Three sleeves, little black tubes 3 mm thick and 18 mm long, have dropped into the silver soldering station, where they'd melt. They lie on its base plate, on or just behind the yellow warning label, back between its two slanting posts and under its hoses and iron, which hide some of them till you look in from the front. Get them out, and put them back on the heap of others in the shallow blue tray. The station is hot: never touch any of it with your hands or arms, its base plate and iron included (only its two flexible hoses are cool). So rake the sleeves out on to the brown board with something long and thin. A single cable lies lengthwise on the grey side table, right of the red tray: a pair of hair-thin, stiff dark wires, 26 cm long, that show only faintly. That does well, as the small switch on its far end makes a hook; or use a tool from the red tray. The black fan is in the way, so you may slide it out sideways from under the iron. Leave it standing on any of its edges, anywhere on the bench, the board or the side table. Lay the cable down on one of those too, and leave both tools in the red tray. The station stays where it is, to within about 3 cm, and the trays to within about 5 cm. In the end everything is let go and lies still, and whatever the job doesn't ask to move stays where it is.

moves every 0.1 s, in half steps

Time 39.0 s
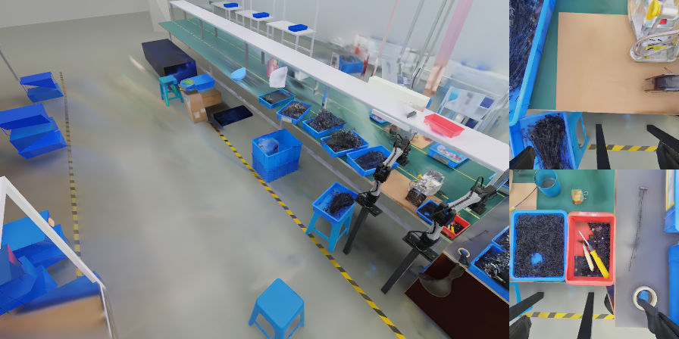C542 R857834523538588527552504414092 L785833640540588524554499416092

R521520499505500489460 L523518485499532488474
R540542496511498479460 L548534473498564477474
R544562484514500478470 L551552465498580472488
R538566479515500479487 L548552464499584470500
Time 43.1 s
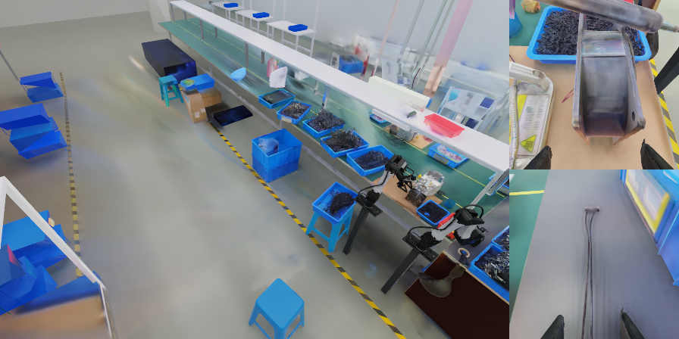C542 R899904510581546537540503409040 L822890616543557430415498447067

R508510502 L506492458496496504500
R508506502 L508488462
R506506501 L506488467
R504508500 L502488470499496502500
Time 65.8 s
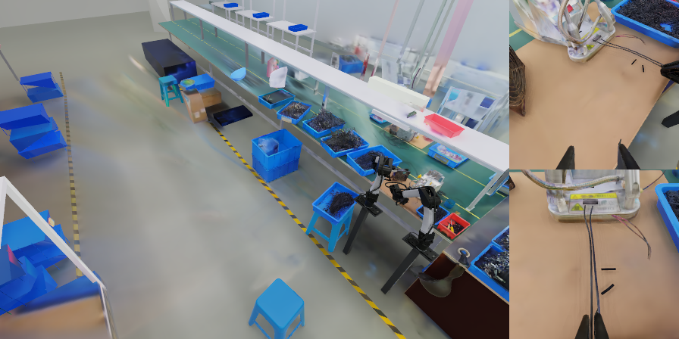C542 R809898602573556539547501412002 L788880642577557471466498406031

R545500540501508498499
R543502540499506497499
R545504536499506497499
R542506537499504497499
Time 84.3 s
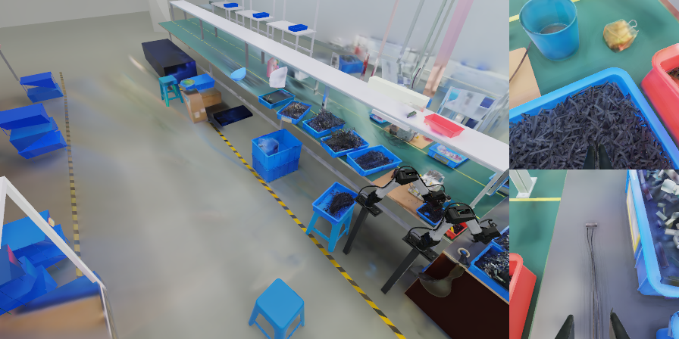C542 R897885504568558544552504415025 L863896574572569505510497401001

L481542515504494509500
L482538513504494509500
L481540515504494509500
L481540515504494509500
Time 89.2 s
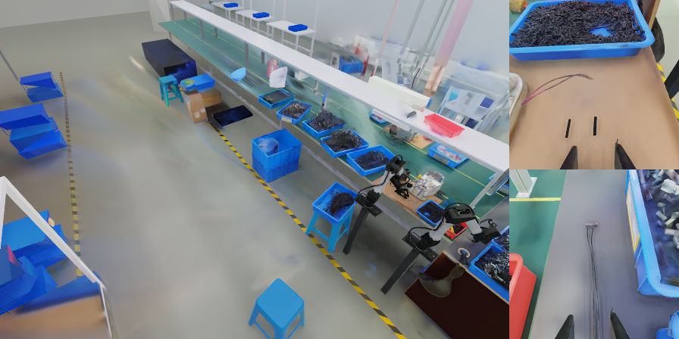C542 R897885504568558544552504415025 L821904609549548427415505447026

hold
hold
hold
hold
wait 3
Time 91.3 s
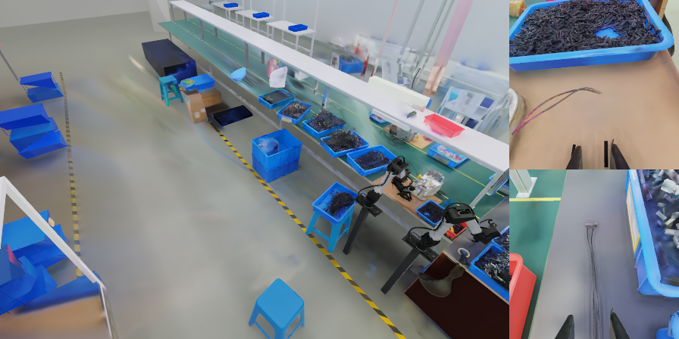C542 R897885504568558544552504415025 L826907605550549429416511448019

L484520492495498509495
L484514492496498507495
L484514492496498507495
L484514492496498507495
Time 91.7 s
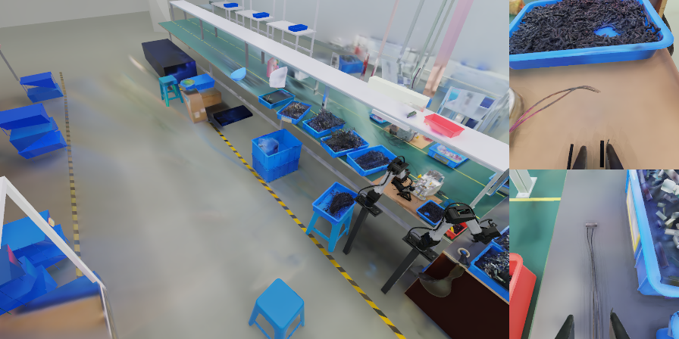C542 R897885504568558544552504415025 L826907604550549428415510447011

L484514492496498507495
L488510494498498508495
L488510496498498508495
L490510497501498507500
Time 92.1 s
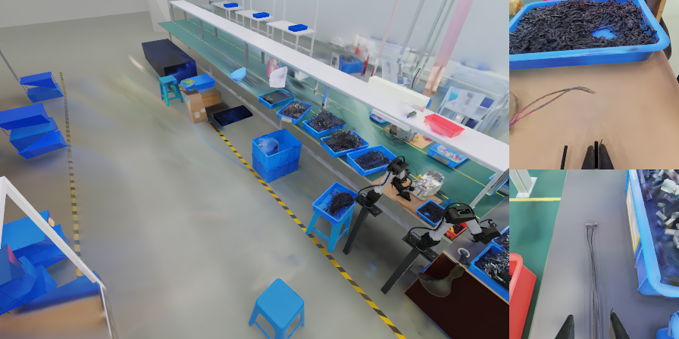C542 R897885504568558544552504415025 L825907604550547428416508447002

L494510499502498505500
L493510501504500506500
L493512501504500506500
L495496502504500504509
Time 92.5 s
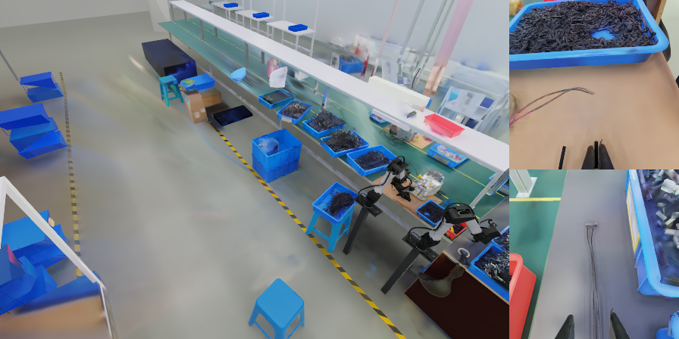C542 R897885504568558544552504415025 L825907603550547427416507447002

L493480501
L489464508506502501500
L491450518509504496500
L496430538508502488500
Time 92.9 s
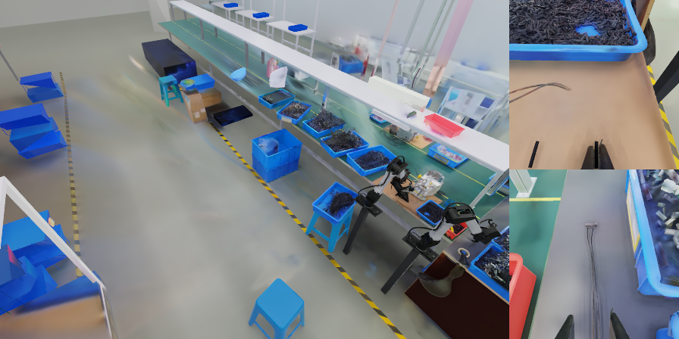C542 R897885504568558544552504415025 L819907601543551425415495448002

L506410559510498480500
L524418559512498472500
L530434542513500471500
L528452525509502473500
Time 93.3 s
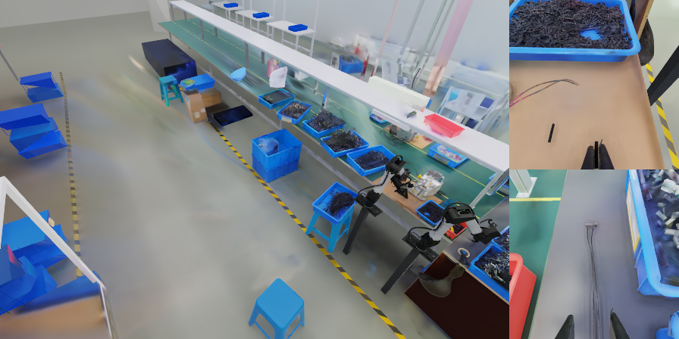C542 R897885504568558544552504415025 L818902606544552427415497447002

L523456521507500477500
L523456521506500479500
L523456521505498480500
L522460518503498481500
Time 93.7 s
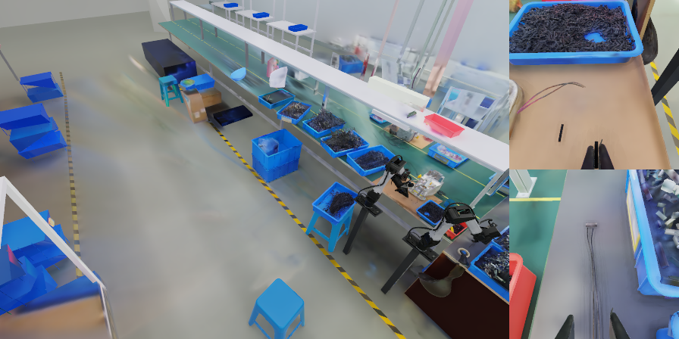C542 R897885504568558544552504415025 L819899608546552428415503447002

L515472510500500487500
L510484503497500492500
L504492500
hold
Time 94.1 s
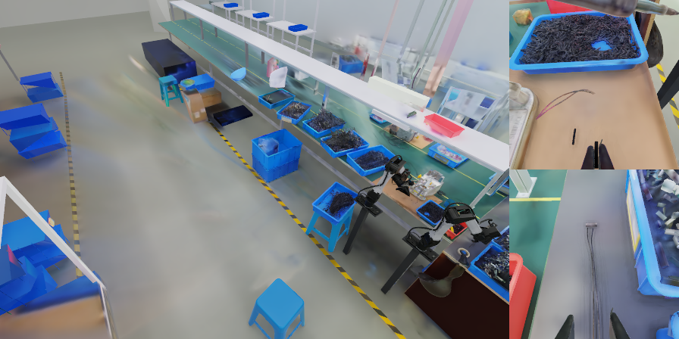C542 R897885504568558544552504415025 L821896609549550428415507447002

hold
hold
hold
hold
L492462503503476517500
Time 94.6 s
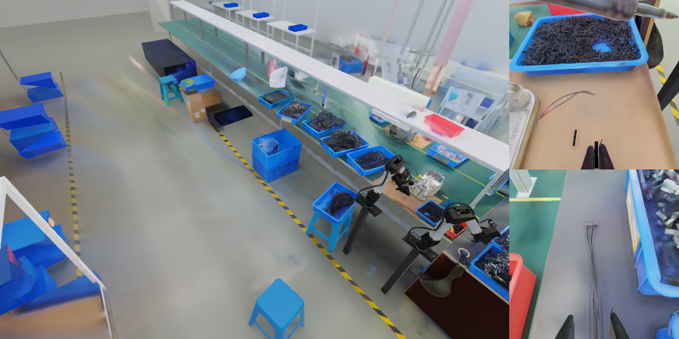C542 R897885504568558544552504415025 L821895609550549428416507447002

L483422507506454532500
L470390505507436544500
L465394503506428550500
L473426495501422552500
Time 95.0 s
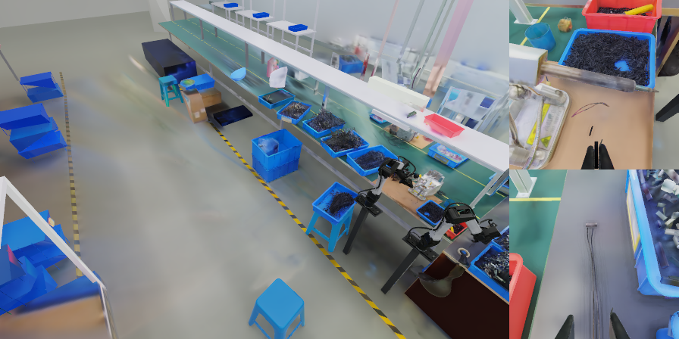C542 R897885504568558544552504415025 L819871611563558449433508426002

L485450486499418551500
L508476471494418544500
L531488464494418533500
L555510449495420524500
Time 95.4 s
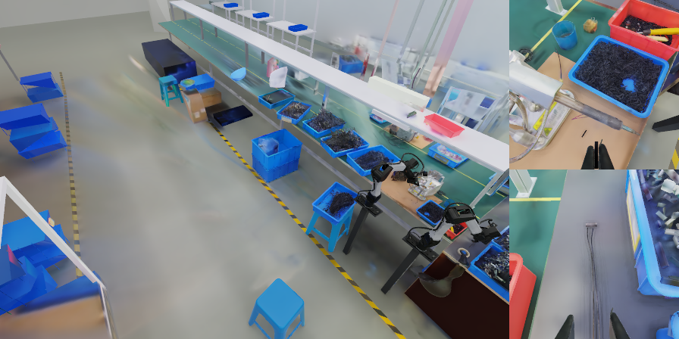C542 R897885504568558544552504415025 L821859603568565467454504411002

L568526440496420521500
L578540425495420518500
L588546419497420514500
L603562416499424511500
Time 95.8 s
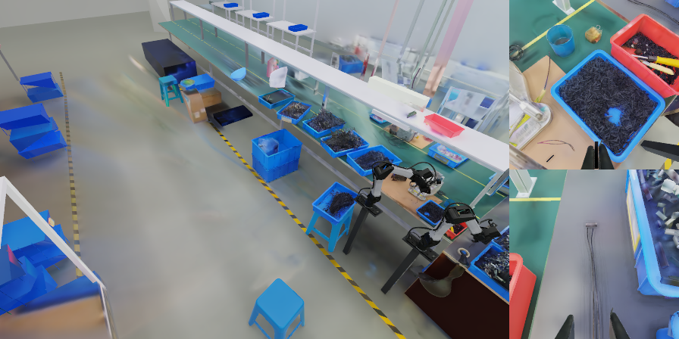C542 R897885504568558544552504415025 L833861584570569482476499403002

L610568415503428504500
L600600450501442503500
L584624480501454503500
L569642519503462504500
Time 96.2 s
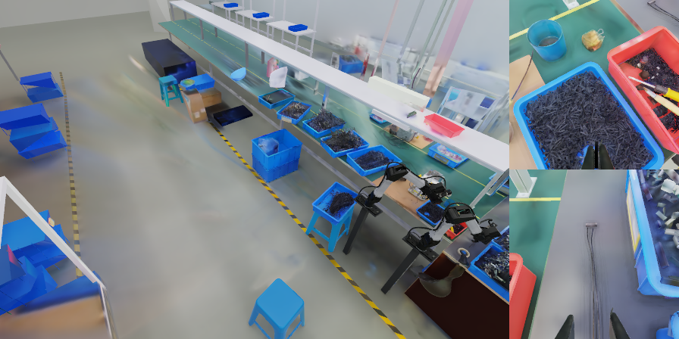C542 R897885504568558544552504415025 L851877569571571497499496400002

L563646534505466503500
L539632533506474505500
L514620534507478508500
L501578530506482505500
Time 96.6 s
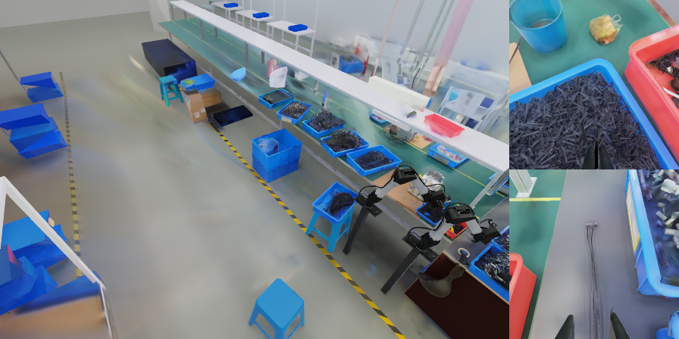C542 R897885504568558544552504415025 L859893570571571501506495400002

L492554525508486506500
L486546524508488506500
L486546524508488506500
L486546524508488506500
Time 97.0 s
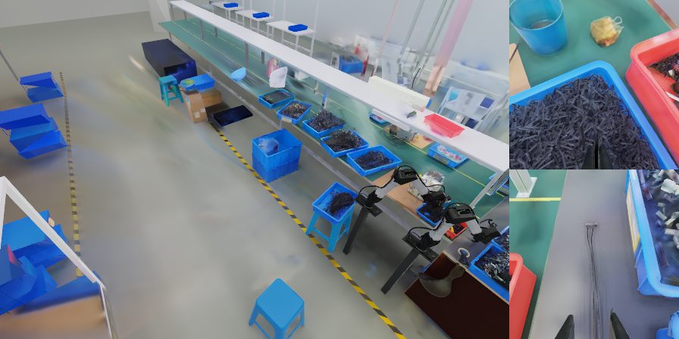C542 R897885504568558544552504415025 L860894570571570502508495400002

L483548525509488509500
L486540522507490508500
L493524514505492503500
L496508507
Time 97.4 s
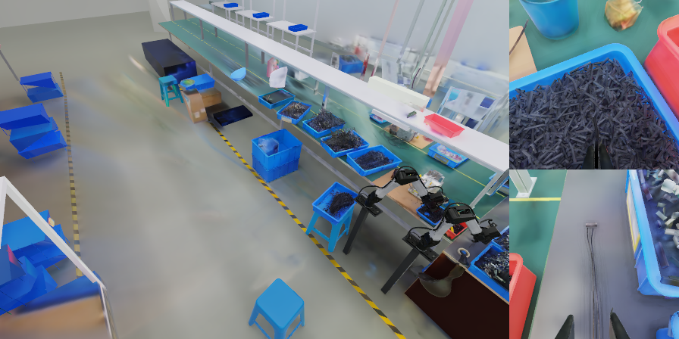C542 R897885504568558544552504415025 L858899573569572507512499401002

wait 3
L500500496
L500500496
L500500496
hold
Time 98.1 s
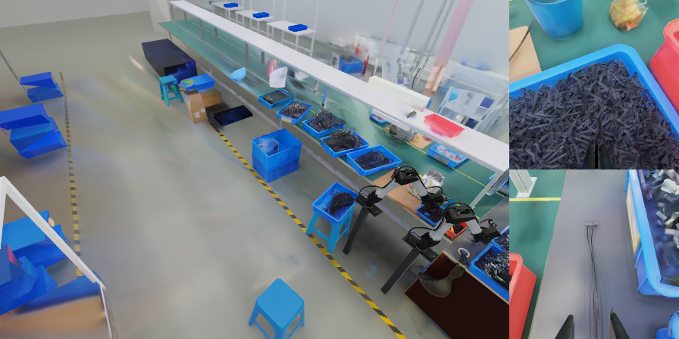C542 R897885504568558544552504415025 L858899574569572509514499401002

L499500497499502502520
L501500498499502502520
L501500498499502502510
hold
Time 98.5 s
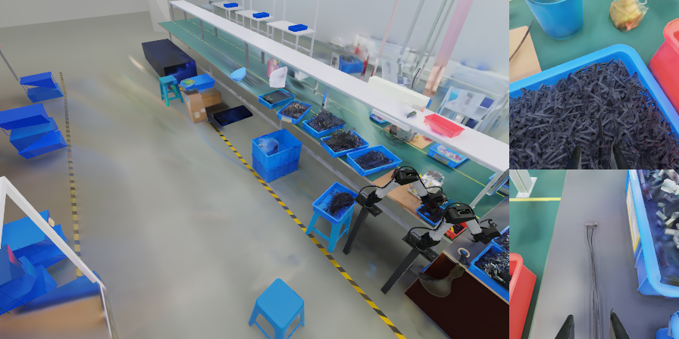C542 R897885504568558544552504415025 L858899574569572509514499401021

hold
L500500496
L491452491500506500509
L479404487500510500509
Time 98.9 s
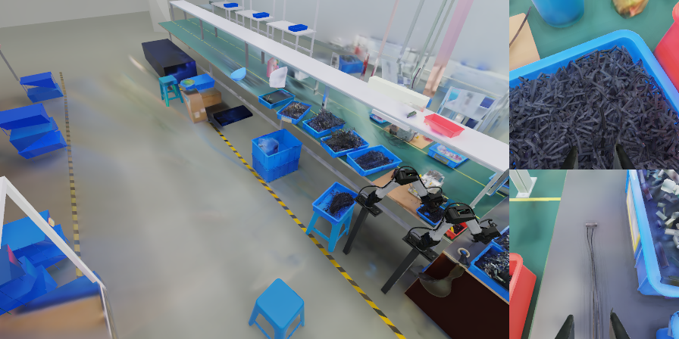C542 R897885504568558544552504415025 L854902574563577509513501401028

L468342470498518490500
L473282452492526476500
L456272451489540472500
L433294459489552474500
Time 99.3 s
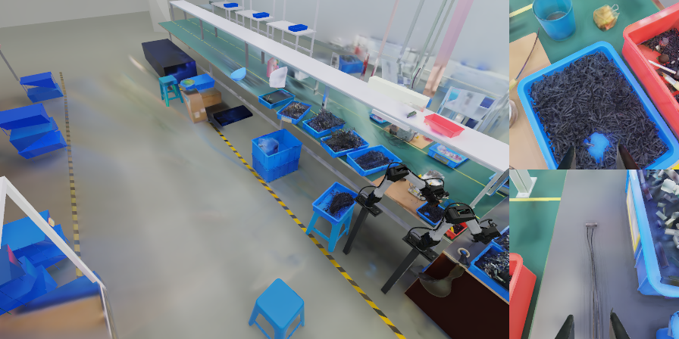C542 R897885504568558544552504415025 L845877570565576500501499400029

L412350505491564478500
L401398542493574478500
L398454583498568486500
L403482585500566487500
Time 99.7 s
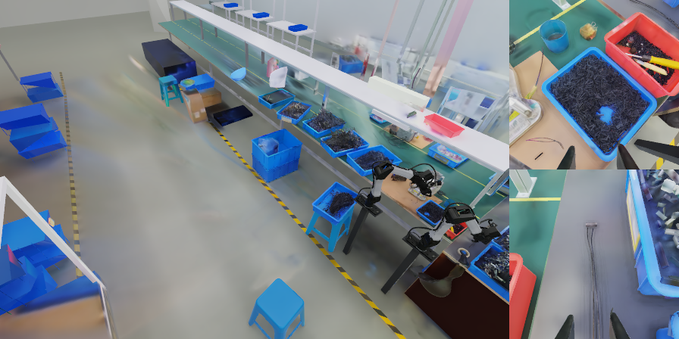C542 R897885504568558544552504415025 L832862580569570482478496402029

L416492581502564483500
L425494577502562479500
L446514571500562469500
L464532567499562462500
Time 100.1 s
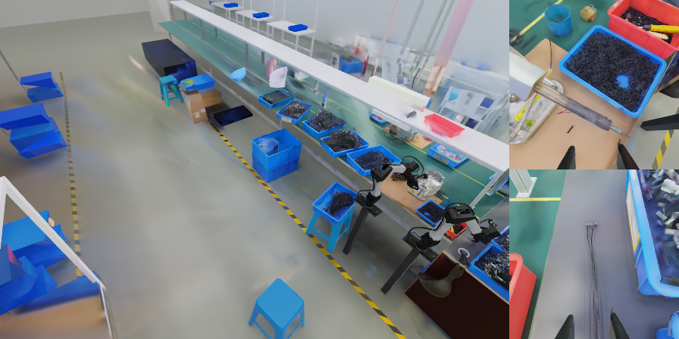C542 R897885504568558544552504415025 L820866602565568466457496410029

L485576553498562461500
L500608540497560458500
L509616527497554458500
L510612521496548460500
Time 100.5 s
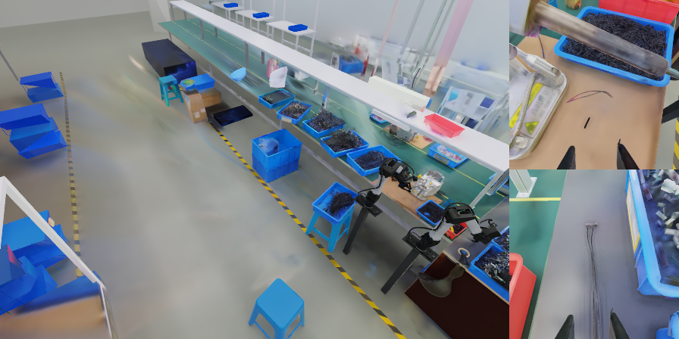C542 R897885504568558544552504415025 L820888613562558448437498422029

L515594514497540467500
L523580516497532470500
L540540505504520471500
L547514490506512474500
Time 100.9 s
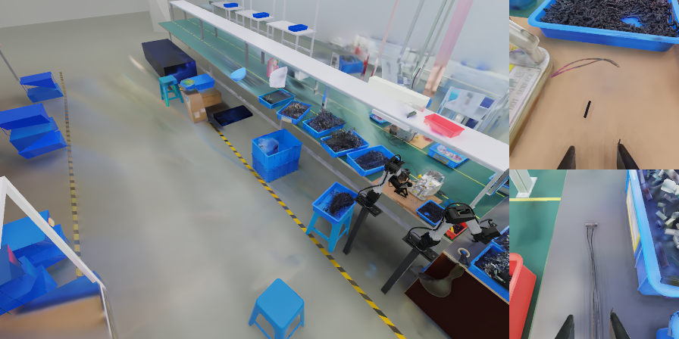C542 R897885504568558544552504415025 L823905615559553439427503431029

L534492486502506483500
L514490480494504495500
L505490487492502498500
L505490491493502496500
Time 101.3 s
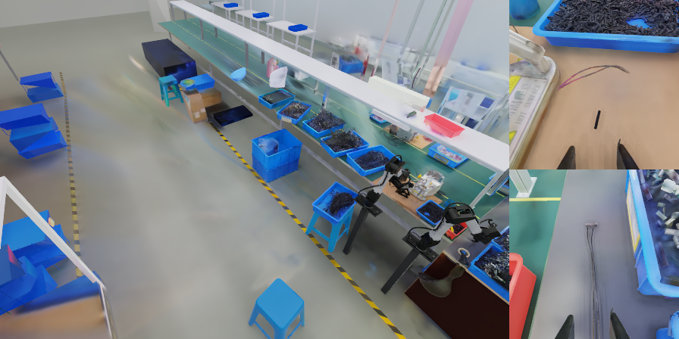C542 R897885504568558544552504415025 L825905614560552440427507432029

L505490491496502496500
L505490491496502496500
L505490491496502496500
L502492492
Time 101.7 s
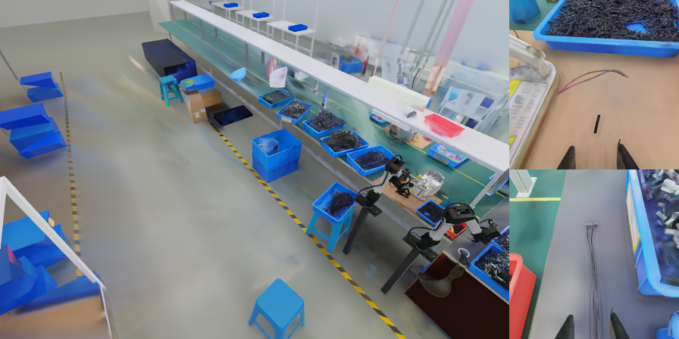C542 R897885504568558544552504415025 L826904613561550438426506433029

L500494496
hold
hold
hold
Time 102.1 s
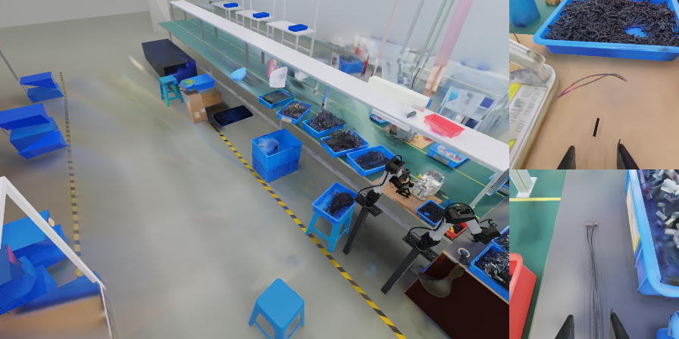C542 R897885504568558544552504415025 L826904613561549438426506433029

hold
L509508491501498503500
L518518482500496504500
L517524475497498505500
L510532476497496510500
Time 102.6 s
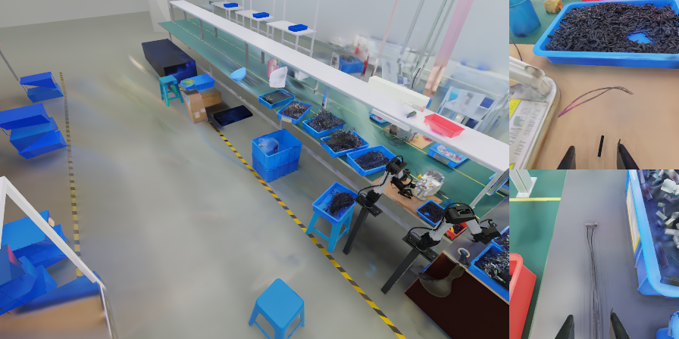C542 R897885504568558544552504415025 L830904610562547438426510434029

L504534484497496510495
L498532490499496511495
L495530497499498511495
L495528502500498509500
